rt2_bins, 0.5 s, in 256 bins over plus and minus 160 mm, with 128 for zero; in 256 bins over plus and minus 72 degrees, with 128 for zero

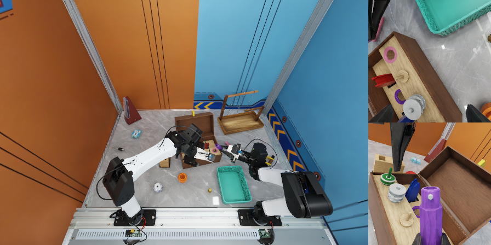R 302 -140 158, 47 88 -10, 81 -38 44, 19. L 247 -17 167, 13 -48 -87, -87 36 -33, 76. Camera -127 59 879, 65 1 -76, 0 -100 -1

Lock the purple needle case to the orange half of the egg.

0 128 128 128 128 128 128 255 101 172 87 166 135 74 28
